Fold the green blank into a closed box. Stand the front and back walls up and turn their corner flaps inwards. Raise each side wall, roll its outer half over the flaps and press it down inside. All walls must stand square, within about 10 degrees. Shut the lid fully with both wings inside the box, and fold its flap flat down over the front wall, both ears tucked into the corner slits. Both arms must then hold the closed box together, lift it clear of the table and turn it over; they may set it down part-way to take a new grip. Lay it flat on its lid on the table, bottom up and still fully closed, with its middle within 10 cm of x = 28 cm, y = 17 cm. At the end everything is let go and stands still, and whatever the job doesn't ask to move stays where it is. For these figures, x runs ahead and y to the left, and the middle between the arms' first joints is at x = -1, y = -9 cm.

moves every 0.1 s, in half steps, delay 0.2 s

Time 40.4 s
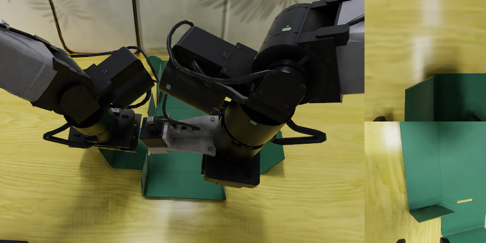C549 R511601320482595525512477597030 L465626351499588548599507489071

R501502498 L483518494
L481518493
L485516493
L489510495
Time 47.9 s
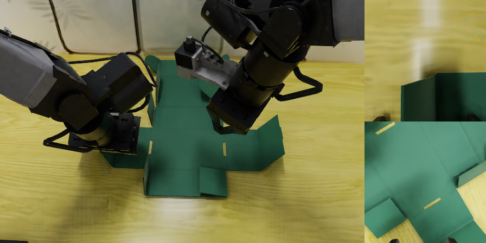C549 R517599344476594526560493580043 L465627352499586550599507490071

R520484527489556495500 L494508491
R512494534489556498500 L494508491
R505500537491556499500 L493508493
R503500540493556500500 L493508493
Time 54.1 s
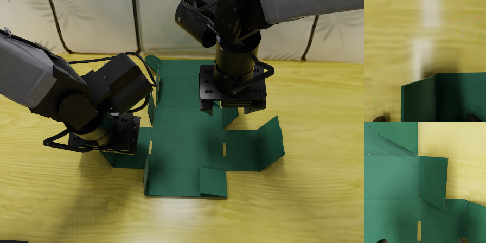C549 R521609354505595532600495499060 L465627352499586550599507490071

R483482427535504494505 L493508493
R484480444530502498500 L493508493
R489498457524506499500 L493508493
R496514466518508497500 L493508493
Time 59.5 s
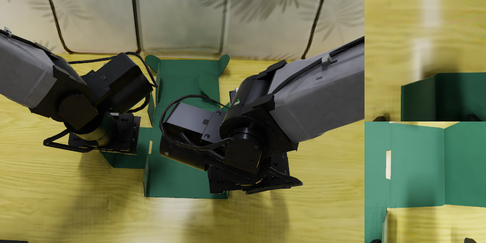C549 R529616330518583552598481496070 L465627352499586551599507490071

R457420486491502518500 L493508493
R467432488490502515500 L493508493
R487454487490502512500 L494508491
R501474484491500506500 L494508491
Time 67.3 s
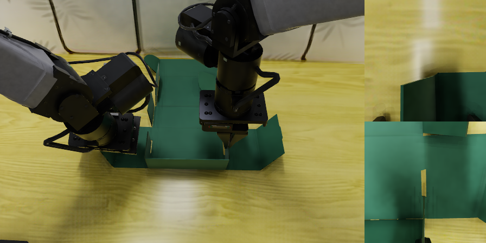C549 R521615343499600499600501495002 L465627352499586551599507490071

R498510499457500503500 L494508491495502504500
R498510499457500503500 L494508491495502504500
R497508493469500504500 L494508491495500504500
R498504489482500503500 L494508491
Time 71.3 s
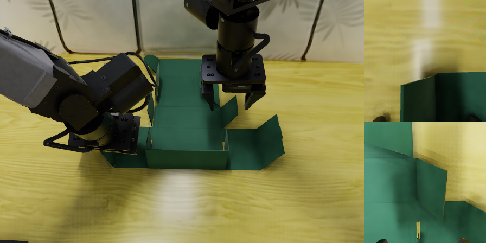C549 R523611362502600509600498496060 L465627352499586551599507490071

R501448532523502508500 L494508491
R502454527522502507500 L494508491495500504500
R500468519514502504500 L494508491
R499486509508500503500 L494508491
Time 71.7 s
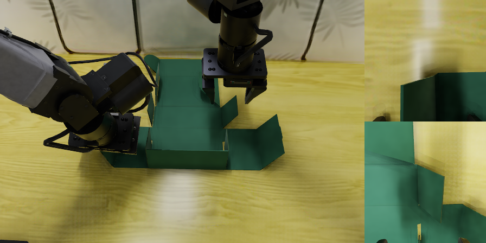C549 R524606365499599516600501495060 L465627352499586551599507490071

L494508491
L494508491495502504500
L494508491495502504500
L494508491495502504500
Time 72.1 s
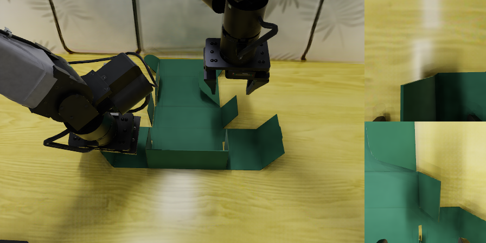C549 R524604366499598519600502495060 L465627352499586551599507490071

L494508491495500504500
L494508491
L494508491
L494508491495502504500
R501514506 L494508491495502504500
R502532511 L494508491495500504500
R504544517 L494508491
R502554523 L494508491
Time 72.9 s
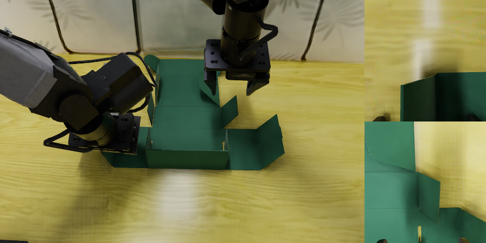C549 R524606366499598519600502495060 L465627352499586551599507490071

R498562518 L494508491495502504500
R494572510 L494508491495502504500
R493580503493498496500 L494508491495500504500
R492580502493498496500 L494508491495500504500
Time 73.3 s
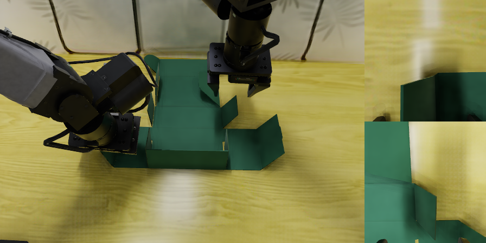C549 R526610369498598522600503495060 L465627352499586551599507490071

R489562502495498497480 L494508491
R488546500495498497480 L494508491495502504500
R487534499496498495474 L494508491495502504500
R487532499494498494484 L494508491495500504500
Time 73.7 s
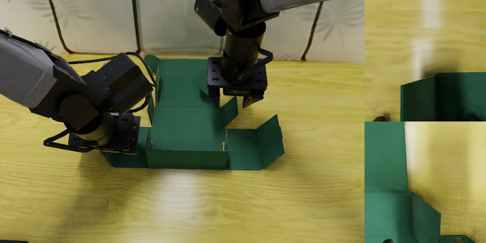C549 R525616370498598521600503495037 L465627352499586551599507490071

R488532497494500491480 L494508491495500504500
R485530497494500491488 L494508491495500504500
R482524498495500492487 L494508491495502504500
R478518500497500493493 L494508491495502504500
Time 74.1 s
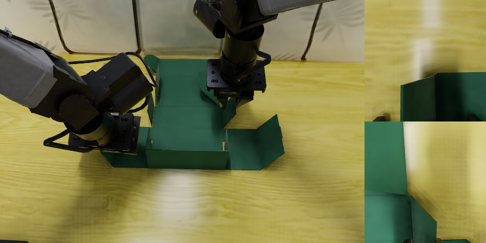C549 R525618369500598520600501495013 L465627352499586551599507490071

R482516503 L494508491
R494520501495504492500 L494508491
R497522501494504494519 L494508491495500504500
R499520502494504494519 L494508491495500504500
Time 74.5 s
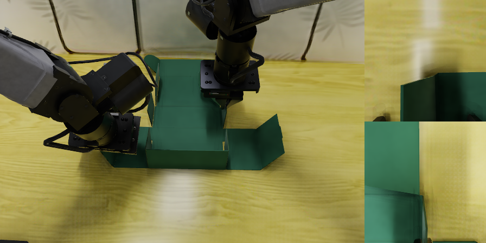C549 R522618370499598522600502498003 L465627352499586551599507490071

R497520501494504494510 L494508491495502504500
R496520500494504494500 L494508491495502504500
R499518497494504494500 L494508491495500504500
R502510494495502497500 L494508491495500504500
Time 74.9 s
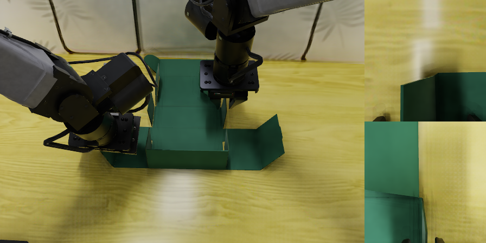C549 R522619370500598521600500496022 L465627352499586551599507490071

R498482499497500501510 L494508491495502504500
R497458505500500504510 L494508491495502504500
R496440509501500506514 L494508491
R497432508500500507509 L494508491495500504500
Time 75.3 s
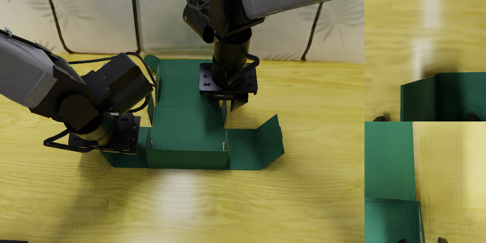C549 R522619371502598520600499495031 L465627352499586551599507490071

R500446500498498506500 L494508491495500504500
R500460496498498506500 L494508491495500504500
R503474492498498506500 L494508491495502504500
R502476494498498506500 L494508491495502504500
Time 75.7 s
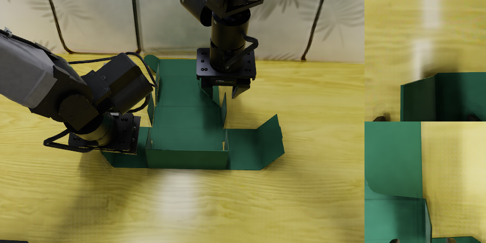C549 R522613372502598519600499495040 L465627352499586551599507490071

R498474499502498508500 L494508491495500504500
R497474501502498508500 L494508491
R496474502502498508500 L494508491495500504500
R496478502503498507500 L494508491495502504500
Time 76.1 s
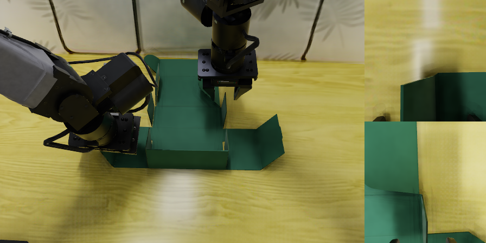C549 R522613371502598518600499495040 L465627352499586551599507490071

R494486501 L494508491495502504500
R496496500 L494508491
L494508491495500504500
L494508491495500504500
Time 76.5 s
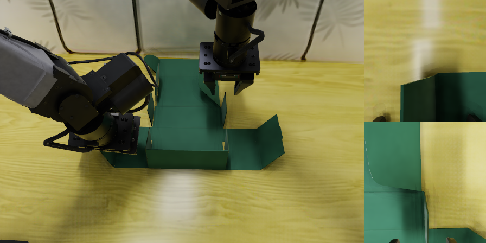C549 R522610372499598519600502495040 L465627352499586551599507490071

L494508491495502504500
R489504528498500496516 L494508491495502504500
R479504555498500492516 L494508491495500504500
R479512558497500491508 L494508491495500504500
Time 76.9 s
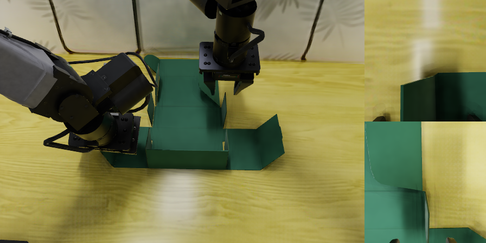C549 R521609372499598520600502496048 L465627352499586551599507490071

R489540555490500482517 L494508491
R499554549483502475517 L494508491495502504500
R501548546487502475508 L494508491495502504500
R514566530488502478500 L494508491495500504500
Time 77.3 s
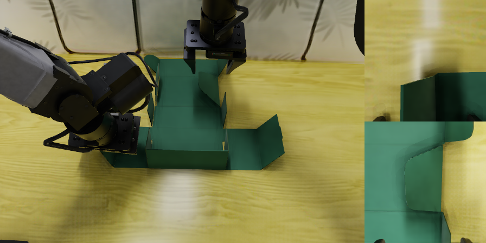C549 R513606386498597522600503497072 L465627352499586551599507490071

R527586510487502480500 L494508491495500504500
R526602512490502482500 L494508491
R520612520493502486500 L494508491495502504500
R530594517496502488500 L494508491495502504500
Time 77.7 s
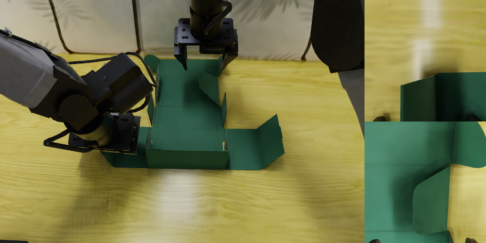C549 R513611389502598519600499496072 L465627352499586551599507490071

R540578512496502488500 L494508491495500504500
R546552506498502489500 L494508491495500504500
R543528506499500490500 L494508491495502504500
R540514504501500491500 L494508491495502504500
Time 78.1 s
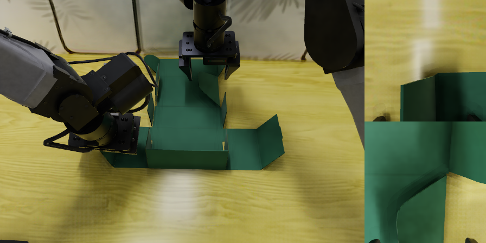C549 R517618390504599516600497496072 L465627352499586551599507490071

R537502505503500492500 L494508491495500504500
R541496503503500492500 L494508491495502504500
R536496504504500493500 L494508491495502504500
R524502503504500493482 L494508491495500504500
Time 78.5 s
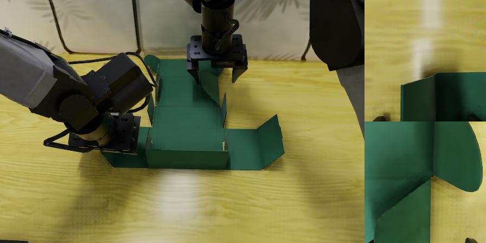C549 R521618390504599516600496496072 L465627352499586551599507490071

R512508503504500493482 L494508491495500504500
R505512503504500493473 L494508491495500504500
R501514503504502493482 L494508491495502504500
R498516503504502493473 L494508491495502504500
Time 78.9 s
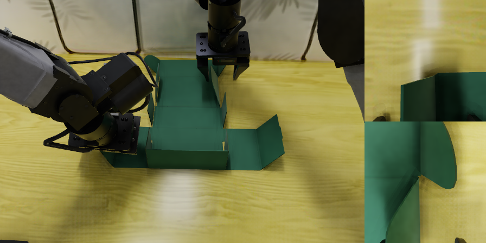C549 R522617390504599516600496496046 L465627352499586551599507490071

R498518503504502493481 L494508491495500504500
R497518505504502493473 L494508491495502504500
R494520506504502493482 L494508491
R494520506503502492500 L494508491495502504500
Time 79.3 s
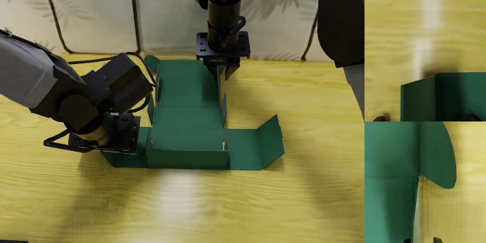C549 R522617390504599516600496496005 L465627352499586551599507490071

R500520507503502492500 L492508490495502504500
R500520507503504492500 L492508490495500504500
R500522507503502492500 L492508490495502504500
R500522507503502492499 L492508490495502504500
